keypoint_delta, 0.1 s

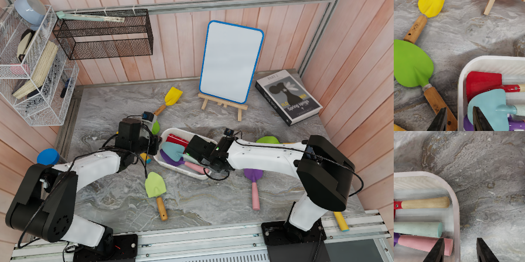R 56 765 373, 6 88 48, 92 13 -36, 32. L -174 758 464, 35 67 65, 92 -14 -36, 28. Camera 846, -2 84 55, 100 2 0

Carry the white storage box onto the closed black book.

R497520503504501497496499500 L499515496495501501503500497
